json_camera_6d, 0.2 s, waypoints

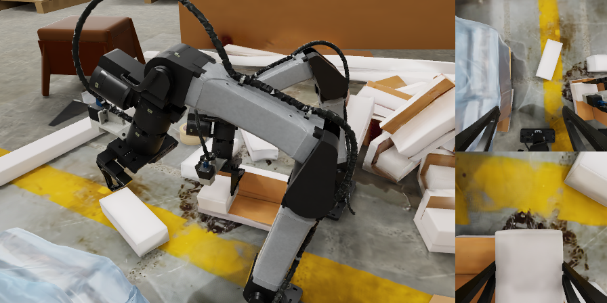R -26 100 952, -11 96 26, -93 -19 32, 83. L -177 37 639, -41 59 69, 51 -48 72, 93. Camera 684, 0 -84 -54
{"right": {"position": [-0.026, 0.100, 0.952], "rotation": [-0.354, 0.204, -0.913, -0.929, -0.193, 0.317], "gripper": 0.083}, "left": {"position": [-0.177, 0.037, 0.639], "rotation": [-0.757, -0.645, 0.104, 0.508, -0.480, 0.715], "gripper": 0.093}}

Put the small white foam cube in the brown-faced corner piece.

{"right": {"position": [-0.028, 0.106, 0.958], "rotation": [-0.365, 0.197, -0.910, -0.925, -0.188, 0.330], "gripper": 0.093}, "left": {"position": [-0.177, 0.037, 0.638], "rotation": [-0.757, -0.645, 0.104, 0.508, -0.480, 0.715], "gripper": 0.093}}
